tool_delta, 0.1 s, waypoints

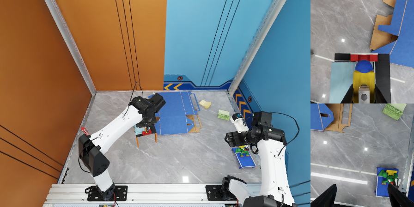R 398 685 348, -6 90 43, 99 -2 17, 83. L -67 660 434, -13 92 38, 97 3 25, 28. Camera 875, -1 76 65, 100 1 0

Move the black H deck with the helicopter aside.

R467525514502497499505 L532473509497503502495
